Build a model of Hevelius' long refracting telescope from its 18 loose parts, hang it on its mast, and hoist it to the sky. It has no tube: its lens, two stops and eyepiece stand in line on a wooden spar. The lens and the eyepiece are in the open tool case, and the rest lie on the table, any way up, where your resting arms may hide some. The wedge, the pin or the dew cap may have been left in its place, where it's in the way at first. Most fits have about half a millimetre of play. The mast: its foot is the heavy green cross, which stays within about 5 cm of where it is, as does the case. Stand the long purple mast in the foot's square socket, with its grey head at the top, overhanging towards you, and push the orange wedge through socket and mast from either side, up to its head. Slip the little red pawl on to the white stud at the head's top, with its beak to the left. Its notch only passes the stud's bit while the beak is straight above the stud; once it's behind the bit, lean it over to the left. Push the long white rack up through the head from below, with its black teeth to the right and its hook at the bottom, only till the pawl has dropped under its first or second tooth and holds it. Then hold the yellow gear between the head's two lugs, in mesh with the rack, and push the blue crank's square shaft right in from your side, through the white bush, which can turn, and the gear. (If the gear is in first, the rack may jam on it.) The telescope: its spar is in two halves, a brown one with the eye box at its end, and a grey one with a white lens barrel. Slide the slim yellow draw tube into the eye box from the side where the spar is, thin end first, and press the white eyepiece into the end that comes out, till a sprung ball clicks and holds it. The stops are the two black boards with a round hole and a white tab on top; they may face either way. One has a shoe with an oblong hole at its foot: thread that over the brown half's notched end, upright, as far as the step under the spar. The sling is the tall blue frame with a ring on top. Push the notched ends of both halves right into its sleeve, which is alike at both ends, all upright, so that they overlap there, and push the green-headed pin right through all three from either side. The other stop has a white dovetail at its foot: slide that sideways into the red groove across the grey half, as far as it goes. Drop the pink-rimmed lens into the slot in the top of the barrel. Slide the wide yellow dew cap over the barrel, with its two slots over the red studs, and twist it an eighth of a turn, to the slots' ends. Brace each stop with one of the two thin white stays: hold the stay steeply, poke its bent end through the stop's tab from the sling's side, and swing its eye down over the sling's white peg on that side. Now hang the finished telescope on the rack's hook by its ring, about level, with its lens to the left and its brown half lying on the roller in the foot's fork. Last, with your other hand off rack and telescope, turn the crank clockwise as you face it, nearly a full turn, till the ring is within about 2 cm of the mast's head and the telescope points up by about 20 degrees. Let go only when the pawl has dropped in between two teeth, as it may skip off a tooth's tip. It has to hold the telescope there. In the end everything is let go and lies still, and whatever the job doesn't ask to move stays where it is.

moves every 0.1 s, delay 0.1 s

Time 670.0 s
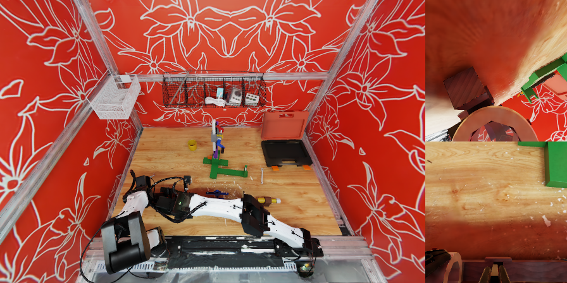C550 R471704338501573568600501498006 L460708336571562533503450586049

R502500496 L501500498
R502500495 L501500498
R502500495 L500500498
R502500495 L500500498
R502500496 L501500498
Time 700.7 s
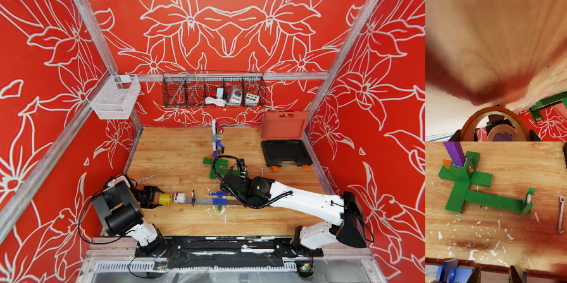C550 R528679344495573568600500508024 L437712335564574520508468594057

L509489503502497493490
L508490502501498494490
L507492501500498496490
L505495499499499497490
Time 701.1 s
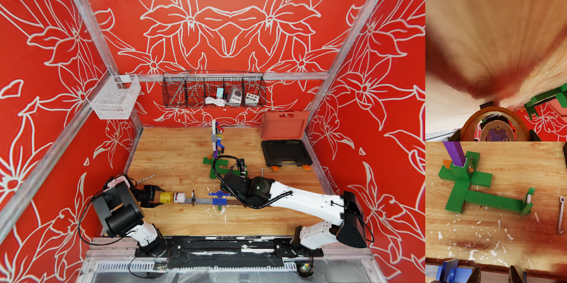C550 R528679344495573568600500508024 L438709336566571523504465594057

L503497499
hold
hold
hold
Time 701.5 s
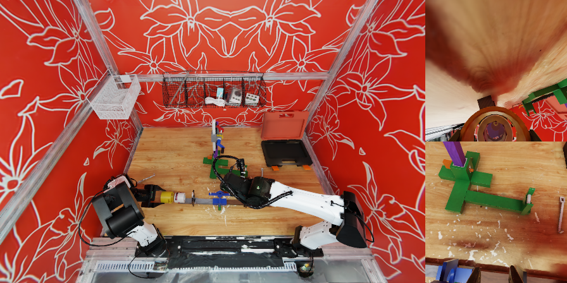C550 R528679344495573568600500508024 L439709336567570523503466594057

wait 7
R491499491497500501500
R483498482494500501500
R475504473490502501500
R472516467487504500500
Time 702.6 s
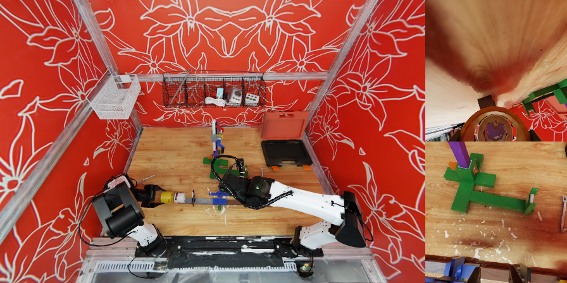C550 R523676341492574567600504508024 L439708336567570523503466594057

R479524469486505498500
R484531470486506497500
R485533471487507497500
R485532473489506497500
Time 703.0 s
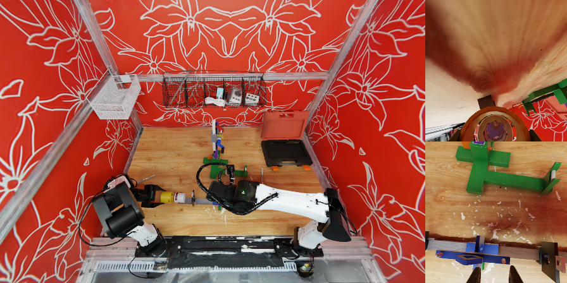C550 R515682333494580559600504504024 L439709336567570523503466594057

R488532478491506497500
R492530483492506497500
R494527487493505497500
R494524488494504497500
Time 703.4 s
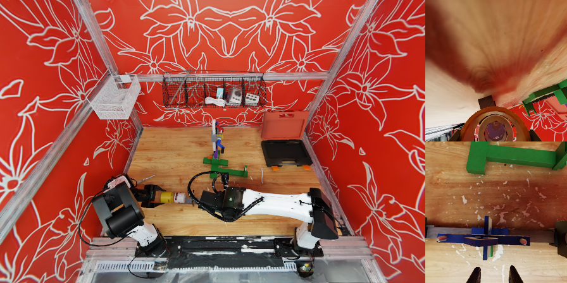C550 R511689328498584554600503499024 L439709336567570523503466594057

R496519490495502497500
R498517492496502498500
R498516493496501498500
R498517494497501497500
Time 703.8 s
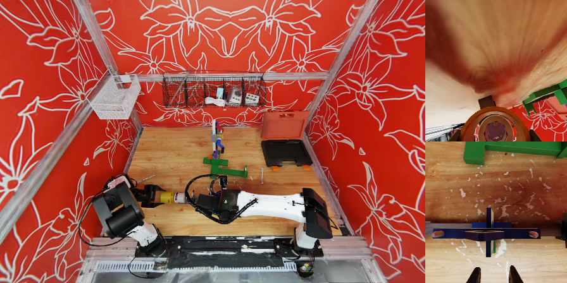C550 R510692326499585552600503497024 L439709336567570523503466594057

R498520494497501497500
R498521494496501497500
R498520494496501497500
R500518494497501497500
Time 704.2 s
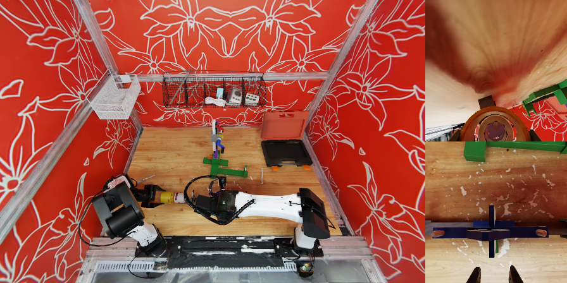C550 R509694326499586552600503497024 L439709336567570523503466594057

R501516495497500496500
R502514495497500496500
R503514495497500496500
R503514495497500496500
R503513495497500496500
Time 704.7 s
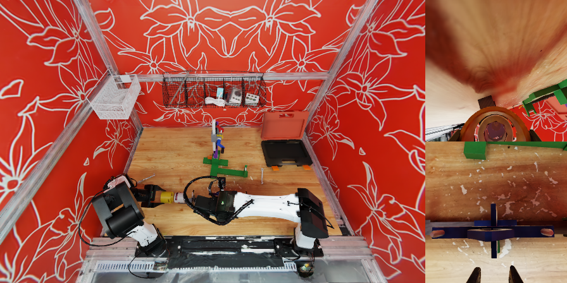C550 R508695326500586551600503496024 L439709336567570523503466594057

R503512495498500497500
R503508496
R503504498
R502502500
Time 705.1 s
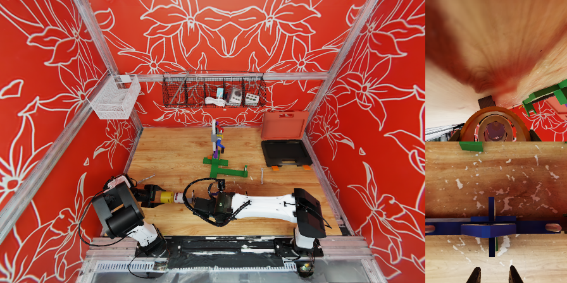C550 R508698324501587550600501496024 L439709336567570523503466594057

hold
hold
hold
hold
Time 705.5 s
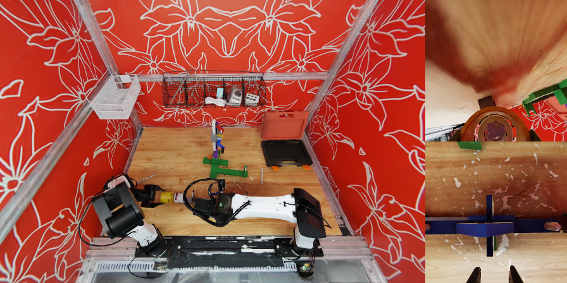C550 R509698324502587550600500496024 L439709336567570523503466594057

hold
R499505505
R499510509
R498516511
R497518513
R496513512
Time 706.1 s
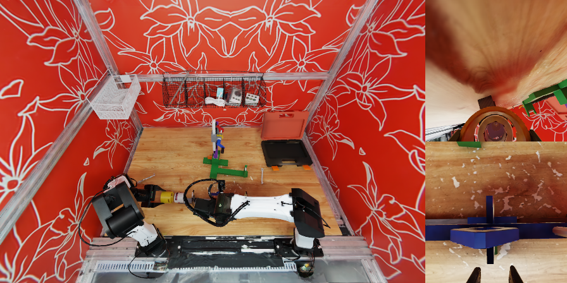C550 R509703326502587550600500495024 L439709336567570523503466594057

R496510510
R496508509
R498509508
R499509508
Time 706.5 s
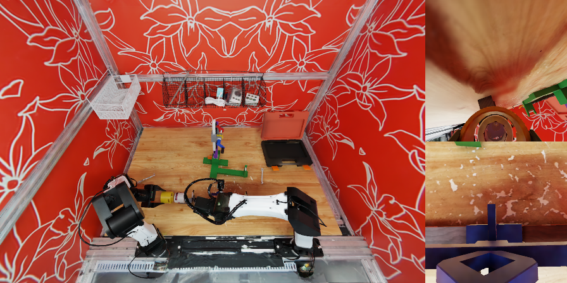C550 R508706328502587550600501495024 L439709336567570523503466594057

R499508507
R499507507
R499508508
R500507507
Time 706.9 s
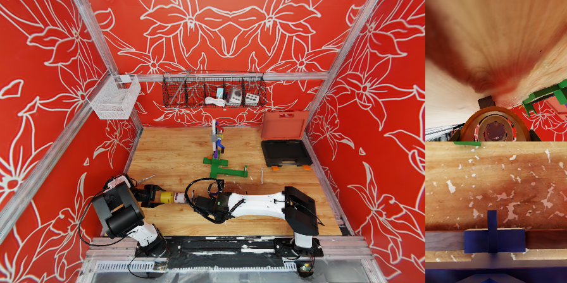C550 R508708329502587550600501496024 L439709336567570523503466594057

R500504506
R499502504
R499500503
R500500503
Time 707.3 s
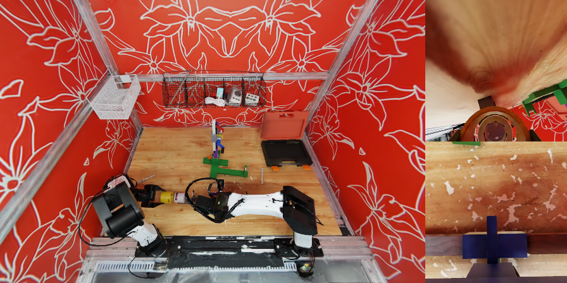C550 R508709330501587550600501496024 L439709336567570523503466594057

R500501503
R500501503
hold
hold
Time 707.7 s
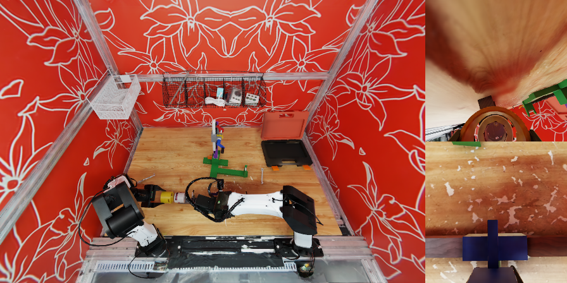C550 R508709331502587550600500496024 L439709336567570523503466594057

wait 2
R498498497
R497498495501498500500
R497498495
R498498496
R498498497
R498498497
R498498497
R498498497
R498498497
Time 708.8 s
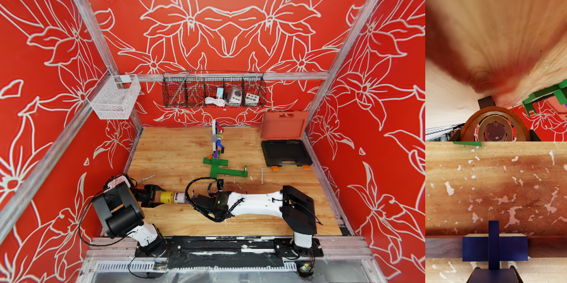C550 R508709330501587550600500497024 L439709336567570523503466594057

R499498499
R500498500
R501498501
R501498501
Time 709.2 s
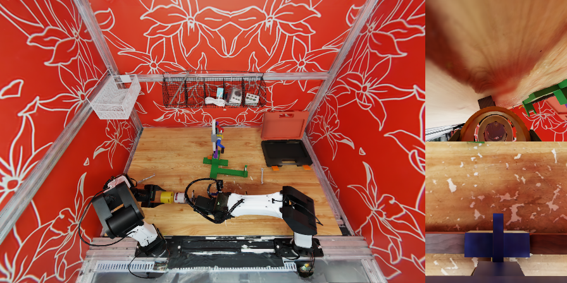C550 R507709330501587550600500498024 L439709336567570523503466594057

R501498501
R501498501
R500498501
R500498501
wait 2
R500499500500500500476
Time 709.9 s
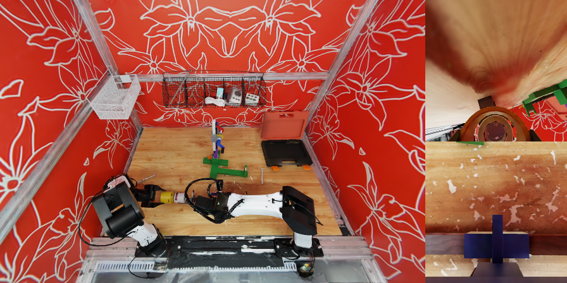C550 R507709330501586550600500498024 L439709336567570523503466594057

R500499500500500500476
R500499500499500501493
R499499500499500501495
R499499500499500501495
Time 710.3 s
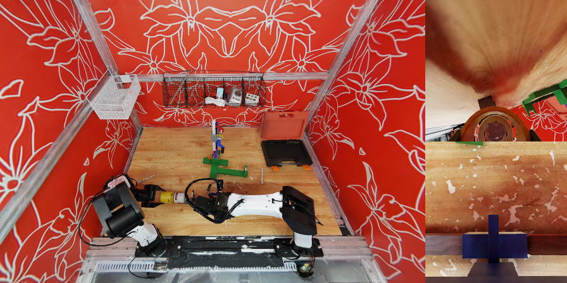C550 R508709330501587550600500498006 L439709336567570523503466594057

R499499500499500501495
hold
hold
hold
R499499499
R499499499
R499499499
R499499499
R499499499
R499499499
R499499499
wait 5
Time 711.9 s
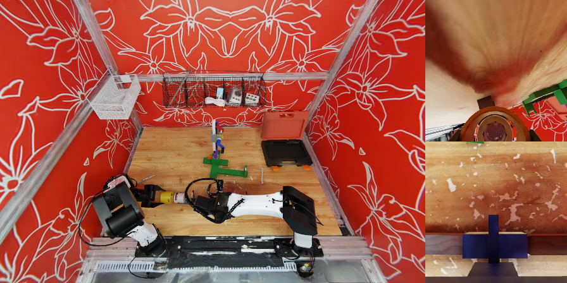C550 R507709329501587549600500498006 L439709336567570523503466594057

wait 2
L503500500
L506500499
L507500499499500500490
L508500498
L509500497
L508500497
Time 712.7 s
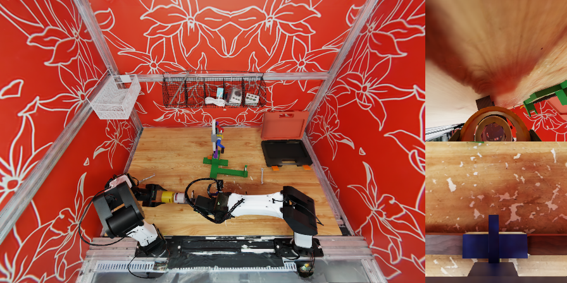C550 R507709329501587549600500498006 L441709336567571522504467594057

L506500496
L504500497
L503500497
L503500497
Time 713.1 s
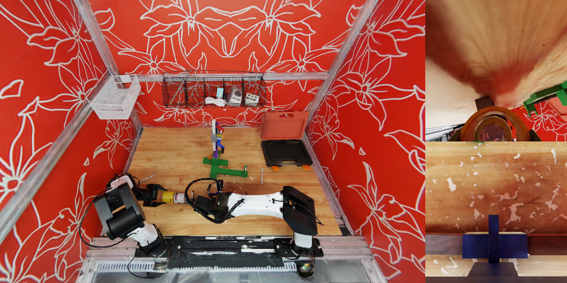C550 R507709329501587549600500498006 L441709336567571522504467594057

L504500497
L503499497
L502499499
hold
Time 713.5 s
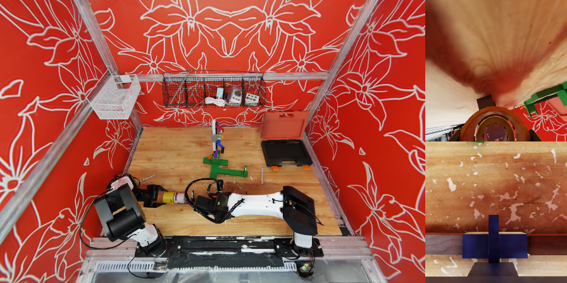C550 R507709329501587549600500498006 L442709336567571522504467594057

hold
hold
L502500499499500499490
L504500499
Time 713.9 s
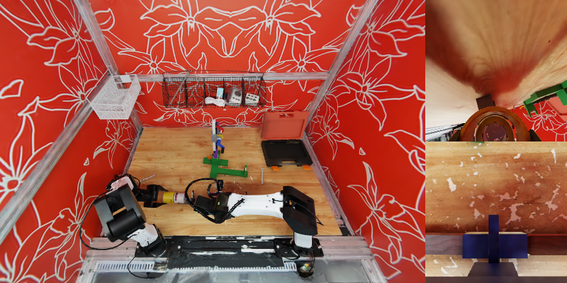C550 R507709329501587549600500498006 L442709336567571522503467594057

L505500499
L505500499
L503500500
hold
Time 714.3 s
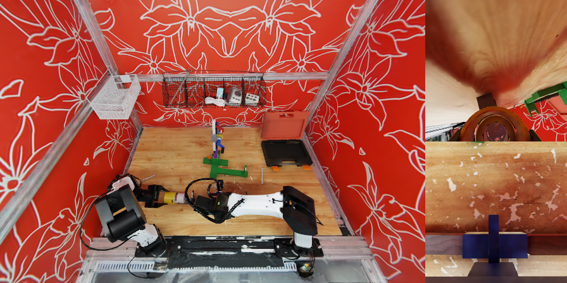C550 R507709329501587549600500498006 L444709335567571521503468595057

hold
hold
hold
L503500500
L506500500
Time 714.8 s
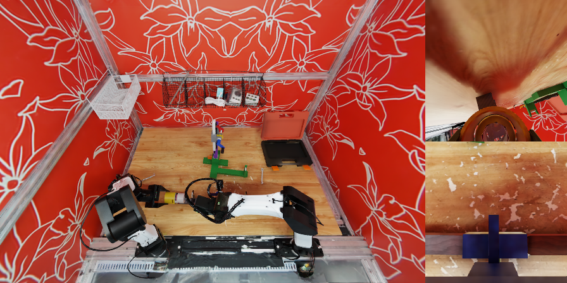C550 R507709329501587549600500498006 L444709335567571522503468595057

L506500499
L507500499
L507500500
L505500500
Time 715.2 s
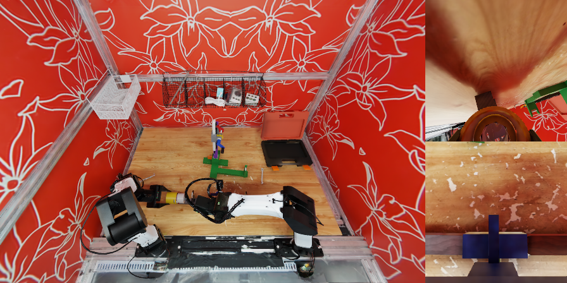C550 R507709329501587549600500498006 L446709335567571521504468595057

L502500500
hold
hold
hold
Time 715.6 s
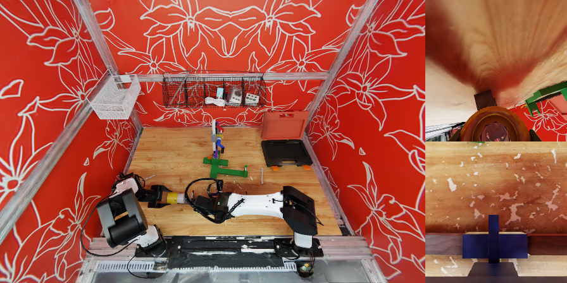C550 R507709329501587549600500499006 L447709335567571521504468595057

L501501500
L502502499
L503502499
L504502499
L505502499
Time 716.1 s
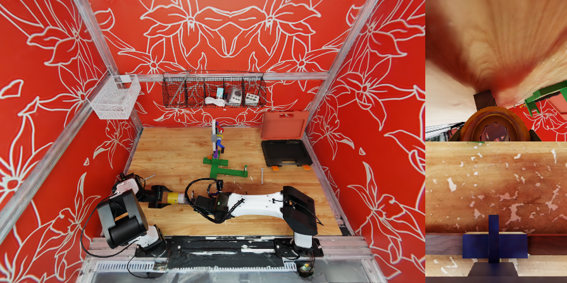C550 R507709329501587549600500499006 L448709335568570522503467594057

L505502499
L505502499
L505502499
L505502499
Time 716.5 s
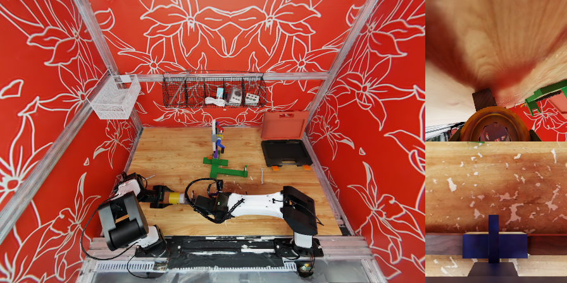C550 R507709329501587549600500499006 L450709335568570522503467594057

L504502499
L504502499
L504502499
L504502499
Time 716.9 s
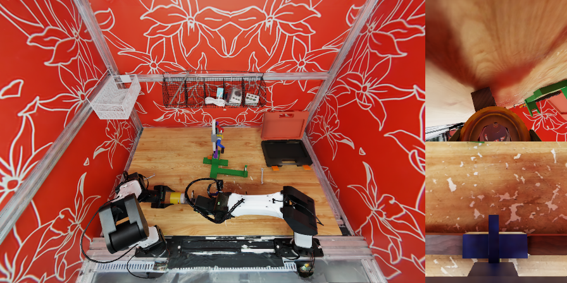C550 R508709329501587549600500498006 L451709335567571523503467594057

L503502498
L503502497
L503502497
L503502497
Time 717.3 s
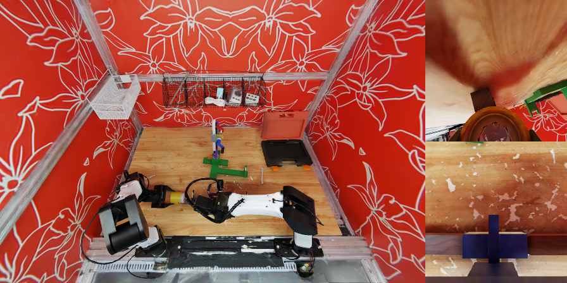C550 R508709330501587549600500498006 L451709335567571523503467594057

L503502497
L502502497
L502502497
L502502497
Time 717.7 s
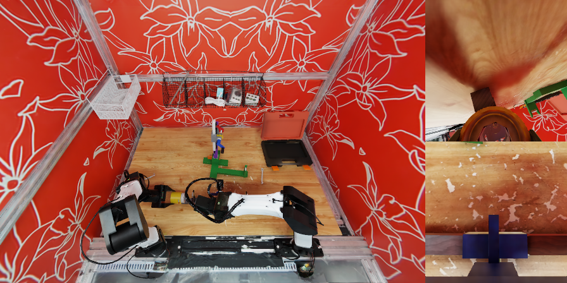C550 R508709330501587549600500498006 L451709335567571523503467594057

L502502497
L502502497
L502502497
L502502497
L502502498504500500490
L501502499509500500490
L501502500515500500490
R498500500 L501502501518501499490
R498500499 L500502501521501499490
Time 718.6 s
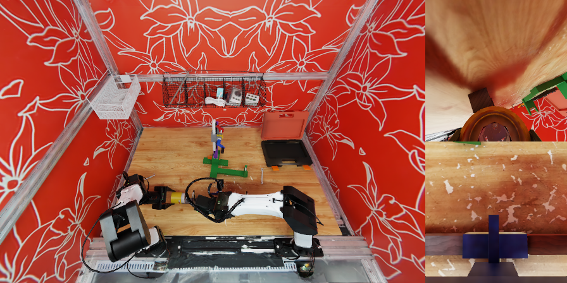C550 R508709330502587550600499497006 L451709335566568533502455589057

R498500499 L500501501521501499490
R497500499 L500501501522502499490
R497500499 L500501501522502500490
R497500499 L500501501523502500490
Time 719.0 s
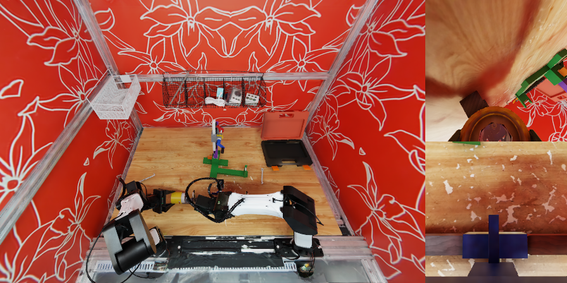C550 R508709330502587550600499497006 L452709336567558547500437578057

R498500499 L500501501523502501490
R497500499 L500501501523502501490
R497500499 L500500501523502501490
R497500499 L500500501523502501490
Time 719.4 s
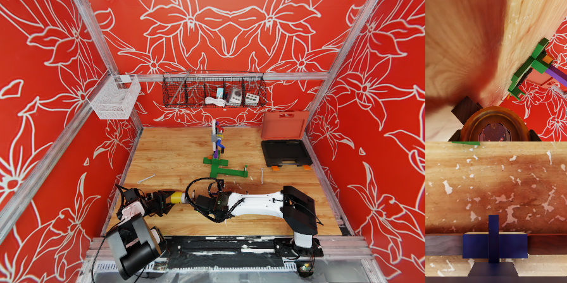C550 R508709330502587550600499497006 L452708336567545559499421562057

R497500499 L499500500523502502490
R497500499 L499500500521501502490
R497500499 L499500501519501502490
R497500499 L499500501513501502490
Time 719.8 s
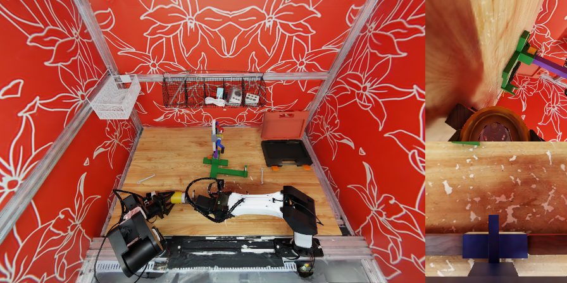C550 R508709330502587550600499497006 L452708336567532567500410544057

R497500499 L499500501508501502490
R497500499 L499500500505501503490
R497500499 L499501499504500502490
R497500499 L500501499503500502490
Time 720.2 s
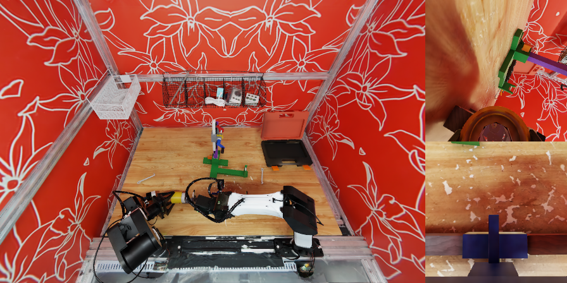C550 R508709330502587550600499497006 L452708336567530568499409541057

R497500499 L500502499503500502490
R497500499 L500502499503500502490
R497500499 L500502499502501502490
R497500499
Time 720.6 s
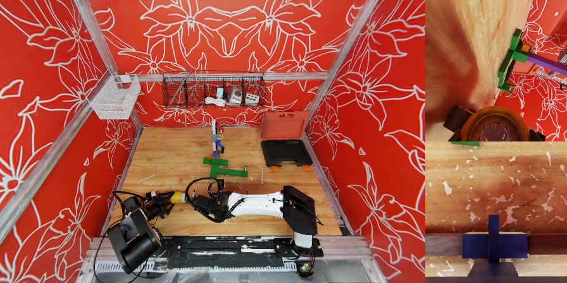C550 R509709330502587550600499497006 L452708336567529568499408540057

R497500499
R497500499 L499501500503501502490
R497500499 L499501500503501502490
R497500499 L499501500503501503490
R499501499 L499501500502501502490
R500502500500500500495 L500501500
R502502501499501500495 L501501499501501501490
R504503503 L502501499
R504503503 L502501499
R504503503 L502502499
R503503502 L501502499
R503503502 L501502499
